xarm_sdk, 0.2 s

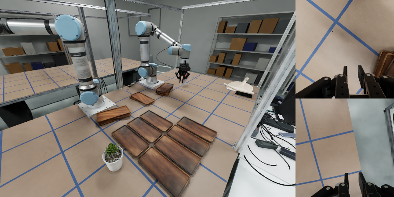R -126 -871 346, 0 0 -100, -98 19 0, 22. L 447 296 172, -1 0 -100, -77 -64 1, 22. Camera 958 -691 592, -61 62 -50, 72 70 0
right.set_servo_cartesian([-125.7, -870.9, 345.7, -179.9, -0.1, -101.2])
right.set_gripper_position(212)
left.set_servo_cartesian([447.0, 296.3, 172.0, 179.6, 0.5, -50.5])
left.set_gripper_position(213)

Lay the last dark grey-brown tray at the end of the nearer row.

right.set_servo_cartesian([-125.6, -870.9, 345.7, -180.0, -0.1, -101.2])
right.set_gripper_position(216)
left.set_servo_cartesian([340.0, 309.9, 136.5, 179.7, 0.0, -62.9])
left.set_gripper_position(215)
